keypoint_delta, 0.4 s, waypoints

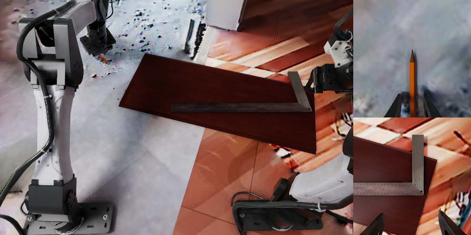R 396 486 411, -1 91 42, 100 1 1, 70. L -275 602 662, -23 93 28, 79 1 61, 28. Camera 617, 1 84 54, 100 -1 0

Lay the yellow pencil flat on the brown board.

R500500500495500500504500500 L500503500497501495504500501
